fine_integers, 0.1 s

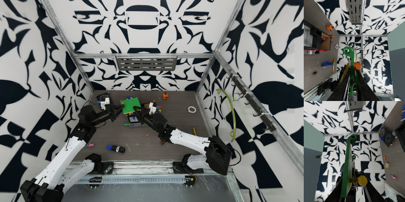R 266 46 328, 63 77 7, -1 9 -100, 30. L 266 119 349, 59 -81 -8, 0 -10 99, 17. Camera -129 -46 891, 63 -2 -77, -1 -100 1
26627,4589,32755,-14204,5572,-5021,3001,26577,11896,34860,16137,4667,5263,1736

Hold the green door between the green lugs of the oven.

26627,4589,32755,-14204,5572,-5021,0,25048,12299,34375,16331,4427,4568,2756
